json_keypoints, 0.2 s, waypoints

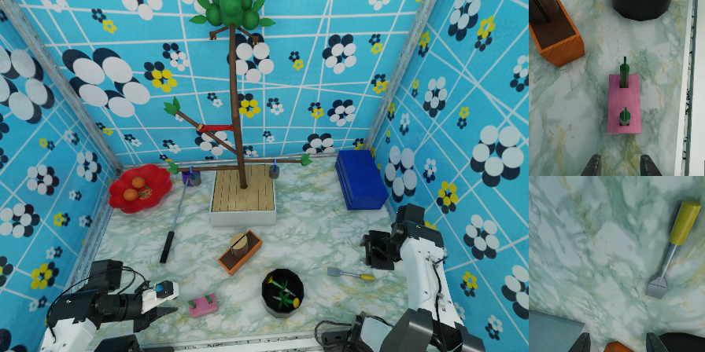R 217 -360 122, 32 20 -93, -94 16 -29, 38. L 119 196 116, 17 -69 -71, -97 -22 -2, 26. Camera -65 -43 839, 65 -4 -76, -7 -100 -1
{"right": {"points": [178.8, -384.1, 233.4, 244.9, -364.9, 130.8, 189.8, -355.5, 113.7]}, "left": {"points": [98.8, 278.3, 201.4, 96.8, 190.9, 116.0, 142.0, 201.2, 116.9]}}

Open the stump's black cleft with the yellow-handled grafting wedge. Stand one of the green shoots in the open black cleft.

{"right": {"points": [171.6, -403.9, 210.7, 223.1, -377.2, 101.5, 164.9, -367.4, 92.7]}, "left": {"points": [97.2, 278.7, 200.7, 94.7, 190.3, 116.3, 139.6, 200.7, 116.7]}}
